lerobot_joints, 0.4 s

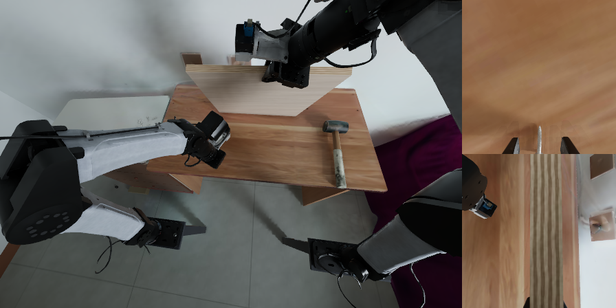R joints 34 111 135 -76 -10 -59, 368 -24 328, 40 48 -78, 89 -1 45, 17. L joints -34 98 56 -37 -1 -7, 275 130 22, 18 -9 -98, -46 -89 0, 33. Camera 46 5 570, 43 11 -90, 12 -99 -7
{"right_j1.pos": 34.1, "right_j2.pos": 111.1, "right_j3.pos": 135.0, "right_j4.pos": -75.9, "right_j5.pos": -10.1, "right_j6.pos": -59.4, "right_grip.pos": 18, "left_j1.pos": -33.6, "left_j2.pos": 98.1, "left_j3.pos": 56.4, "left_j4.pos": -36.8, "left_j5.pos": -1.1, "left_j6.pos": -6.8, "left_grip.pos": 35}

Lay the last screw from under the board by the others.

{"right_j1.pos": 34.4, "right_j2.pos": 110.9, "right_j3.pos": 134.5, "right_j4.pos": -75.8, "right_j5.pos": -10.2, "right_j6.pos": -59.6, "right_grip.pos": 2, "left_j1.pos": -33.6, "left_j2.pos": 99.2, "left_j3.pos": 55.3, "left_j4.pos": -35.8, "left_j5.pos": -1.0, "left_j6.pos": -6.0, "left_grip.pos": 36}
